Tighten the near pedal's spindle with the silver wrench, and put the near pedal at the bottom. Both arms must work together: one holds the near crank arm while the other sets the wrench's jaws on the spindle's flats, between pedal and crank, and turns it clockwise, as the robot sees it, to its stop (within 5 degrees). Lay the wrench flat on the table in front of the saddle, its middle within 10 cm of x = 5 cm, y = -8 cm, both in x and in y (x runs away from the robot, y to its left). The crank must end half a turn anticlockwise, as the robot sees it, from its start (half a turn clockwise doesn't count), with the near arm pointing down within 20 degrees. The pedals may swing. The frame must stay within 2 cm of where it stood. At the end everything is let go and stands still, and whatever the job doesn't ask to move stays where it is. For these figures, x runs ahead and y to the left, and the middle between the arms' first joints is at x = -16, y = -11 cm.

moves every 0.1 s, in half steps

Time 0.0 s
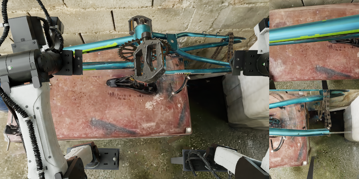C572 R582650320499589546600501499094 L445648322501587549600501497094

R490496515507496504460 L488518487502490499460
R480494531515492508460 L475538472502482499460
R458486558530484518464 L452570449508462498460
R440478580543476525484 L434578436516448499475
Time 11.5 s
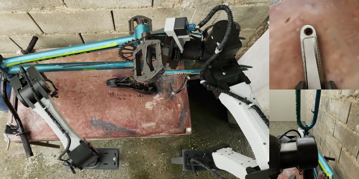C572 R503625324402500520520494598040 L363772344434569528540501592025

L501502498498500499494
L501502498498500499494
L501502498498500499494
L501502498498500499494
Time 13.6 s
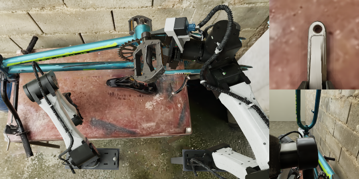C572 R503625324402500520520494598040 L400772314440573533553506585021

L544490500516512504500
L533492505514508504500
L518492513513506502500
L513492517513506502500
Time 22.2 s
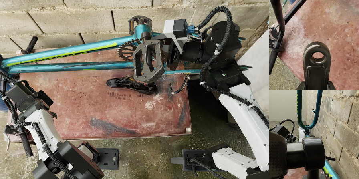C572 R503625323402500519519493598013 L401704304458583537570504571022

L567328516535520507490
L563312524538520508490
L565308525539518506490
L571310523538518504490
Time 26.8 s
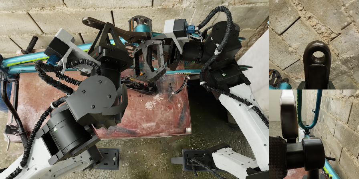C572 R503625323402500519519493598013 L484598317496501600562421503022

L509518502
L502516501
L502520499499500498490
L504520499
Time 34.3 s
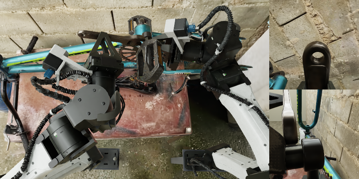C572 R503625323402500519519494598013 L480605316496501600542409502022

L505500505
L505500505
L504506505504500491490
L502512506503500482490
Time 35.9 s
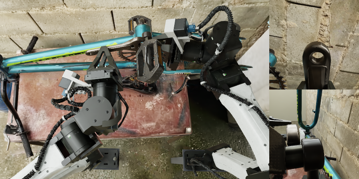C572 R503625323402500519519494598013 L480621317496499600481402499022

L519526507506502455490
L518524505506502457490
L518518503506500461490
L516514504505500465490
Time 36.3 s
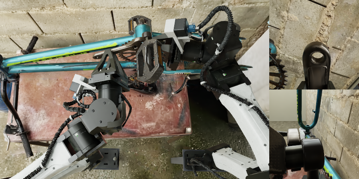C572 R503625323402500519519494598013 L483626317497498600460408498022

L515508502504500472490
L514504504506498476490
L514498504505498480490
L514496504504496486490
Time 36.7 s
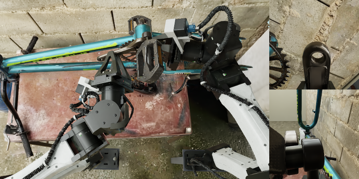C572 R503625323402500519519494598013 L485628317498498600452412498022

L514492504504496491490
L512488505504496493490
L512484505503496495490
L512482505503498495490
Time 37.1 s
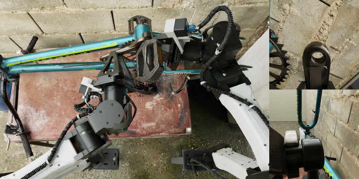C572 R503625323402500519519494598013 L486628317498498600450414497022

L510480505
L507478504504498499490
L503478503
L499476502502498501490
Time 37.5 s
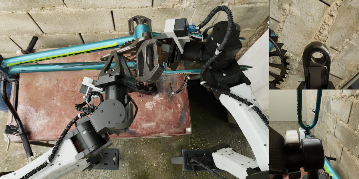C572 R503625323402500519519494598013 L486628317497498600450414497022

L499476504
L499478504
L501478504
L501478504
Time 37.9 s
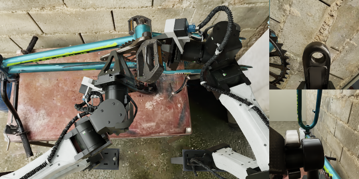C572 R503625323402500519519494598013 L486628317497499600451413498022

L501478504
L501478504
L501480504
L501480504
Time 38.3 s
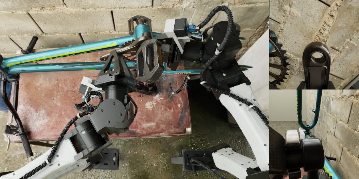C572 R503625323402500519519494598013 L486627317497499600451413498022

L501480504
L497476503504500507490
L495470504504500515490
L490460503503500532490
L486454502502500543490
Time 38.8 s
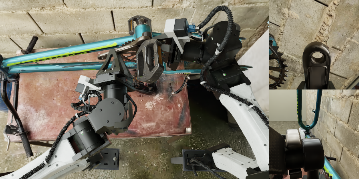C572 R503625323402500519519494598013 L485625317496499600460408498022

L488448501502500551490
L490450503501500554490
L492450502501500556490
L497450503500502558490
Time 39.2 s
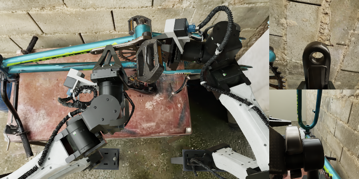C572 R503625323402500519519494598013 L483619317496500600486401499022

L501450502500502558490
L503448503500502558490
L507450502500502558490
L511450503500502558490
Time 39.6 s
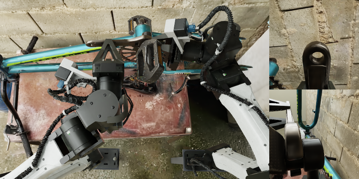C572 R503625323402500519519494598013 L483613317496501600515401501022

L513452502500500558490
L517454501500500558490
L521456502500500558490
L523458502499500556490
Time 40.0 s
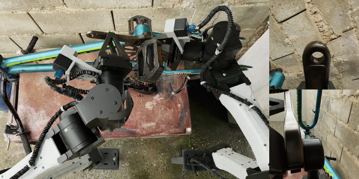C572 R503625323402500519519494598013 L485606317495501600544410503022

L526460503499500556490
L530462502499500556490
L532464503499498556490
L534466503499498556490
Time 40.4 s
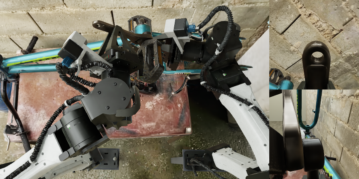C572 R503625323402500519519494598013 L488600317495501600568427504022

L536472502499498554490
L536474502498498551490
L537478504497498549490
L537482504497498549490
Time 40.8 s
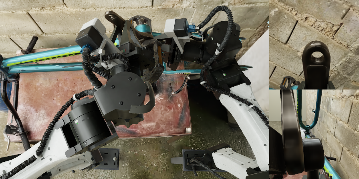C572 R503625323402500519519494598013 L493596317494501600586449506022

L538486504499498548490
L538488504499498548490
L540490503497498549490
L541492505497496549490
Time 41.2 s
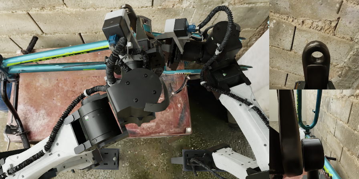C572 R503625323402500519519494598013 L499593317495501600596472505022

L541496505497496549490
L539500506499496548490
L543502504498494552490
L545504506498494559490
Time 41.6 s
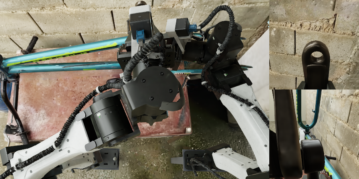C572 R504625323402501520519495598013 L503592318495501600599487505022

R494500502 L500500500500500500490
R490500501 L500500500500500500490
R487500499 L501506502
R487500499 L502506501
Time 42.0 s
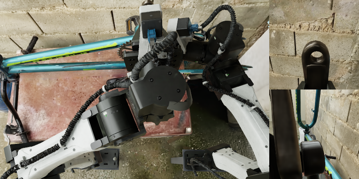C572 R505625323402501520520496598013 L506592318495501600600492505022

R488500501 L503506503
R488500501 L484508502501500481490
R487500499 L467510501502500464490
R487500499 L458514499501502454490
R488500501 L454514501502500449490
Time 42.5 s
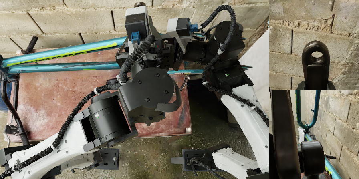C572 R505625323402501520520495598013 L503593317497501600598480503022

R490500501 L465512502500496463490
R490500501 L473510501501494473490
R489500499 L480506502499494484490
R489500499 L482502501501494487490
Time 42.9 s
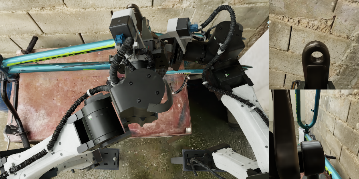C572 R505625323402501520520495598013 L501593317498501600596471502022

R489500499 L480496502501494489490
R489500499 L477490500501494489490
R489500499 L473478499501494489490
R490500501 L466466499501494489490
R490500501 L462454498501494487490
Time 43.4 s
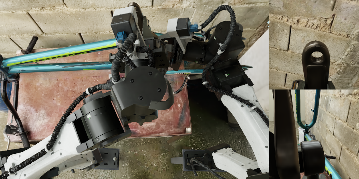C572 R505625323402501520520495598013 L501593318499502600596473502022

R490500501 L453442497502492485490
R489500499 L450446493505490480490
R489500499 L445448491507488475490
R489500499 L445448491511486472490
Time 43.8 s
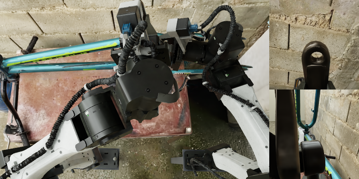C572 R504625323402501521521495598013 L502593319501506600598478500022

R490500501 L445448491511486472490
R490500501 L445448491511486474490
R490500501 L445448491511486474490
R490500501 L445448491513486471490
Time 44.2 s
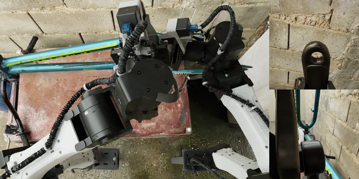C572 R504625323402501521521495598013 L502593319502506600598478500022

R490500501 L445448491513486471490
R490500501 L438450487515482465490
R490500501 L435452483519480457490
R490500501 L437450483519480457490
R490500501 L435446485518480460490
R490500501 L440442488515480466490
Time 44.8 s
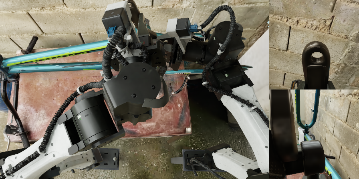C572 R504625323402501521521495598013 L499590317501503600595470500022

R489500499 L450448491511482474490
R489500499 L452442493510484478490
R490500501 L455440494509484481490
R490500501 L464452498506486486490
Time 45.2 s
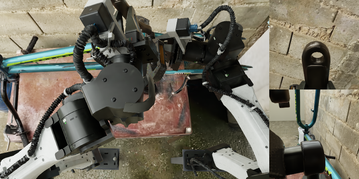C572 R504625323402501521521495598013 L494582315498499600593463501022

R490500501 L476464503504488491490
R490500501 L485482506500490494490
R490500501 L490490507500490494490
R490500501 L490494507502490493490
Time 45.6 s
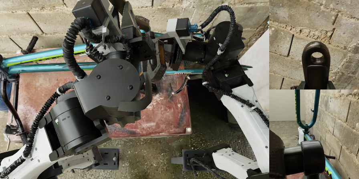C572 R504625323402501521521495598013 L493580315498500600593464502022

R490500501 L490494507504490491490
R490500501 L488492508503490489490
R490500501 L490492507503490489490
R490500501 L489492505503490489490
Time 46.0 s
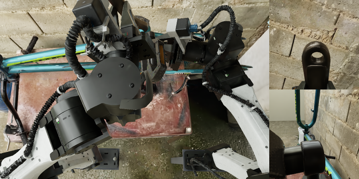C572 R504625323402501521521495598013 L493580316496500600594465503022

R490500501 L492490502503492489490
R490500501 L494490502505496488490
R490500501 L494490500504498491490
R490500501 L496492499502498493490
